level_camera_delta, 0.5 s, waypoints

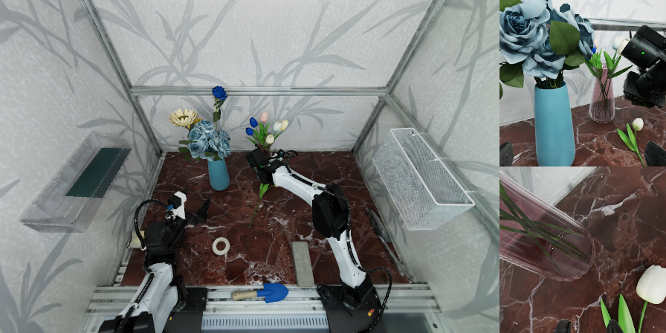R 86 751 606, 17 70 69, 76 36 -55, 24. L -191 641 392, 45 -10 89, 89 0 -45, 95. Camera 882, 0 77 64, 100 0 0

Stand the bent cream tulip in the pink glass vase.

R517555471449513517501 L500500500500500500500
